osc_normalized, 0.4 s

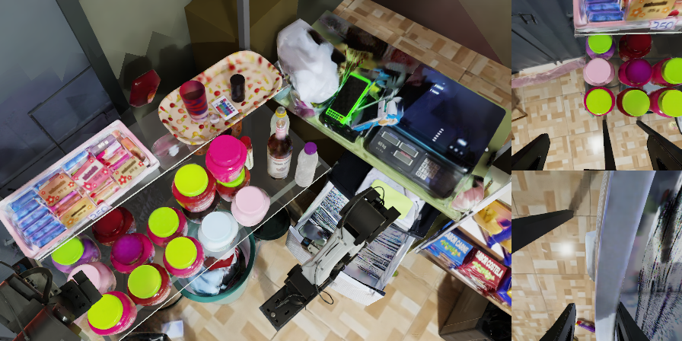R 4 -357 -54, 1 -1 -100, 23 -97 1, 38. L 276 236 407, 49 1 -87, 1 -100 -1, 92. Camera -69 16 1231, 35 -29 -89, -64 -77 0

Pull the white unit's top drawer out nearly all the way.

[0.006, -0.029, 0.093, 0.002, 0.003, 0.000, 0.17, 0.000, 0.000, 0.000, 0.000, 0.000, 0.000, -1.00]
